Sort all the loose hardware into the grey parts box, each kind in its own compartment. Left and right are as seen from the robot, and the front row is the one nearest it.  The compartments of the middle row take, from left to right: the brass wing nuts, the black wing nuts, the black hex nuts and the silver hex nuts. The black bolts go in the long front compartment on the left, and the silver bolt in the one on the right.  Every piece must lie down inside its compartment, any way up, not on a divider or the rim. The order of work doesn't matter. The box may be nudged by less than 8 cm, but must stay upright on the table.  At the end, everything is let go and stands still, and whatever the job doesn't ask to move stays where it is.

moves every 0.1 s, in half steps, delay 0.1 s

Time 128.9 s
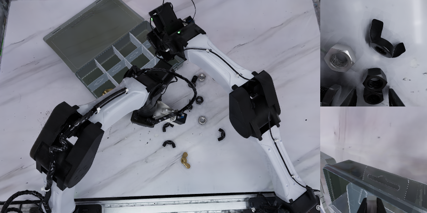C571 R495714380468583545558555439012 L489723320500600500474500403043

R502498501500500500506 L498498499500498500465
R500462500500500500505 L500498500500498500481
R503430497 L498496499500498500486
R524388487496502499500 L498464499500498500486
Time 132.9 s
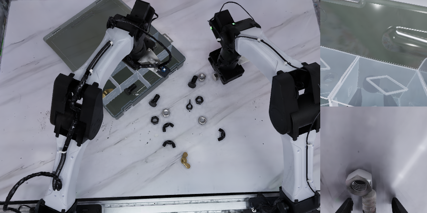C571 R548723355501600500545500411052 L484718368507598519439520423030

hold
L501496503
R499498502502500501460 L501464503
R499498502502500501460 L502432501
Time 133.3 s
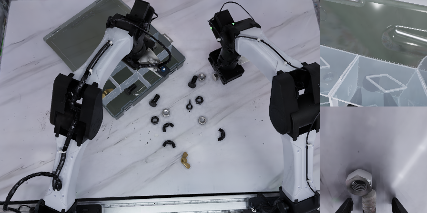C571 R548723355501600500545500411034 L484716368507598519439520423030

R499496502502500501466 L509398475498496499500
R499494504502500501485 L510386446493494502500
R499494504502500501486 L525428386484484503521
R499494504502500501486 L541448345484474503521
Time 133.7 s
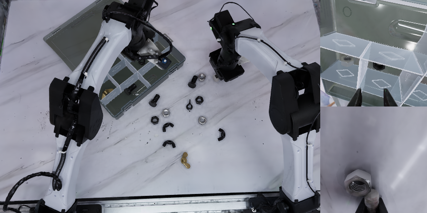C571 R548723355501600500545500411015 L484704365507598518442519421039

R499462502 L556474318485464501512
R499430502 L561490329489456501500
R472388503505496504490 L556510344491448501500
R442354508512490508490 L550520350490444503500
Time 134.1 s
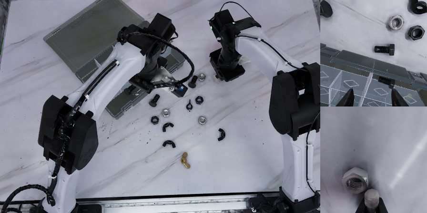C571 R546716356501600500547500411015 L495703331503600506455506411051

R393366503519484511490 L552522355494442500500
R358394493521480514490 L556522356497444497500
R339430489518480515490 L555538371499448496500
R334452496519482517490 L550558386500452494500
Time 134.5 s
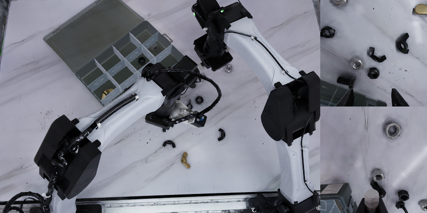C571 R527700355494599511557512419015 L503707310500600502471502404051

R335478504521484518490 L532574433499462496500
R339500508521488520490 L515580469501472496500
R371528512516492516490 L502564494501482496500
R398542520514496513490 L493562495499488502500
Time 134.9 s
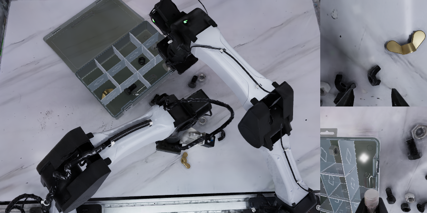C571 R499699352485597519566524429015 L507718300501600501484501401051

R445546525508502507490 L489546494499492504500
R472542531505504504490 L489532494499494504500
R488522534505506504490 L491520495
R491504531506506506490 L489518494
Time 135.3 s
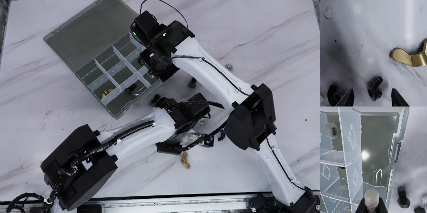C571 R495706352485597518568523430015 L507721300501600501486501401051

R492496529508506507490 L488518492
R493494527506506506490 L486518491
R493494525506506506490 L487514494
R495496526506506506490 L493510495
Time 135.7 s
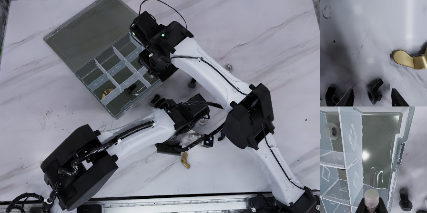C571 R493705353484597519567525430015 L506722300500600500487500401051

R493526525507506505490 L496506499
R488552528506504506490 L498504499
R490566516502502501490
R492564506
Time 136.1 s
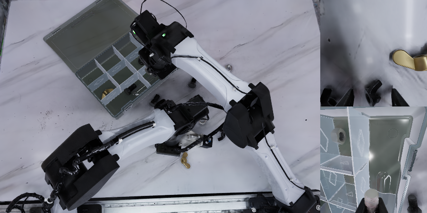C571 R493711355483596521565527429015 L506723300500600500488500401051

R492540504
R496524501
R493510502
R496508501
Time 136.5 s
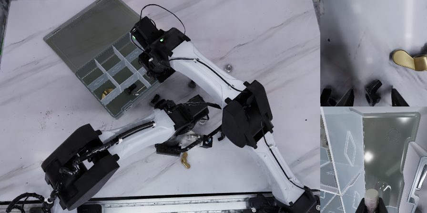C571 R492714356482596522565528429015 L506723300500600500488500401051

R497508497
R499510497
R499510496
R501508496
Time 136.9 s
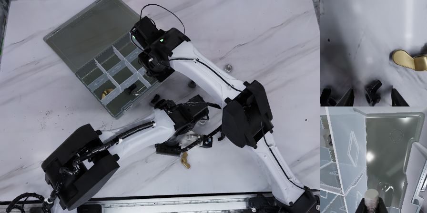C571 R492715356482596522565528429015 L506723300500600500488500401051

R501504498
hold
hold
hold
R500500500498500499514 L498500499500502500460
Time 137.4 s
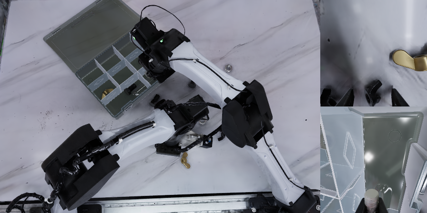C571 R492715356483596522565528429015 L506723300500600500488500401051

R500500500498500499506 L500500500500502500460
R498464499500500500505 L500498500500502500467
R501426496501500503500 L500496500500500500486
R537398498501490498500 L500496500500500500487
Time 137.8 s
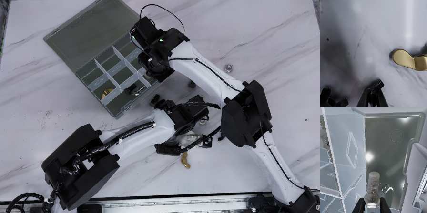C571 R492711357482596523565529430021 L506723299500600500488500401014

R575392496498480493500 L500494500500500500487
R632426497491460482529 L500462500
R671442502488442479529 L500430500
R688464502487424476516 L481396531503488499490
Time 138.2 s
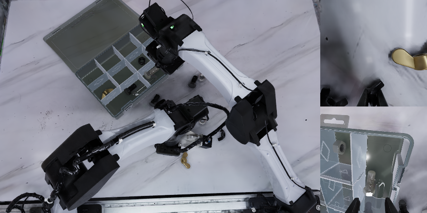C571 R507703359486597518574522436049 L505722299498600498488498401013

R685486496485410476500 L466368569506474494490
R673504494487402476500 L437376609507454492490
R663512493489398477500 L412400631507442492490
R645528497493406483500 L400430635506434496490
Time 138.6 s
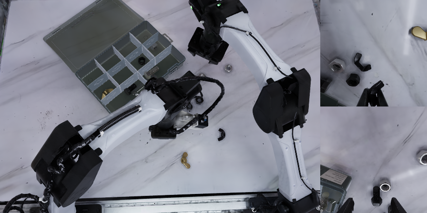C571 R541708363496600504596505471050 L495706317501600502512501401013

R627540506498414487500 L401448633506430496490
R576552505503436492500 L409460636504430495490
R532556507505454498500 L411470636504428495490
R504542499504472499500 L414486638506434496490
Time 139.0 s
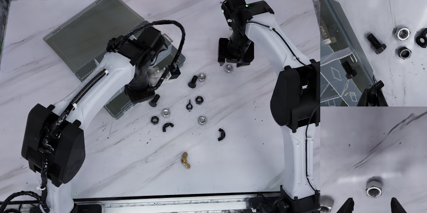C571 R556719363501600499600499495050 L480702338502600504544503410013

R491530495502482501500 L419500637508440494490
R491516490499488502500 L450534595508460494490
R491508490499490502500 L478558558508474494490
R493504489497492501500 L502570526506488496490
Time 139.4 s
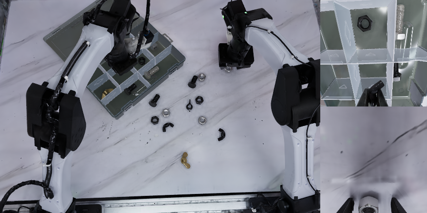C571 R556722363500600501600500500050 L468707354501600506565504424013

R494500487496494501500 L516574520506494496490
R494500485496494501500 L517562519503496497490
R494500485496494501500 L516546516
R494500485496494501500 L514520513
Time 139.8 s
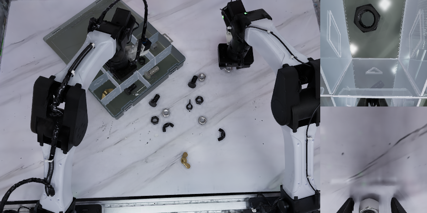C571 R555723363500600501600500502050 L469719354500600504567503426013

R496498488 L513504513505500498490
R497496490 L511496512
R498498493 L509496510
R498498493 L509494511
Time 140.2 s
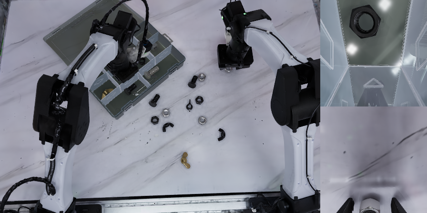C571 R555723363500600501600500503050 L469721354500600504567503426013

R498498493 L511492512506500496490
R498498495 L509492511
R499498496 L507492509
L506492506
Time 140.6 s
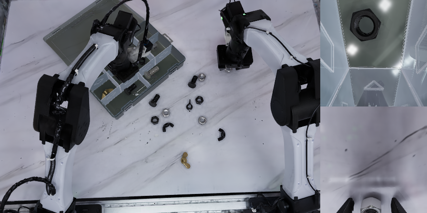C571 R555723363501600501600499504050 L469721355501600505567504426013

L504492506
L505492504
L503492503
L501494503
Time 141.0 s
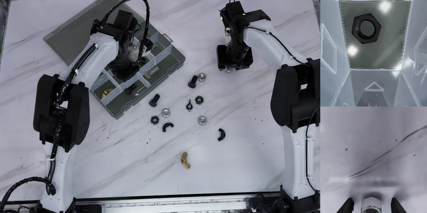C571 R555723362501600501600499504050 L470720355501600506567503426013

L502496501
L501496503
L499496502
L499496502
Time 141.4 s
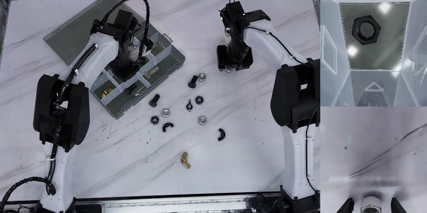C571 R555723362501600500600499504050 L470720356502600506567503426013

hold
hold
L500498500500500500514
L500498500500500500507
L500498500500500500505
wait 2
